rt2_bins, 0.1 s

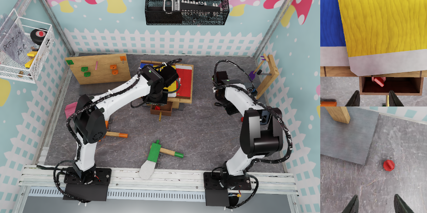R 320 -365 108, 14 -60 -79, -97 -26 2, 45. L 319 16 146, 25 0 -97, -9 -100 -2, 36. Camera -139 -19 922, 48 2 -87, 4 -100 0

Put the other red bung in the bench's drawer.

0 126 122 123 132 129 128 108 128 128 128 128 128 128 161
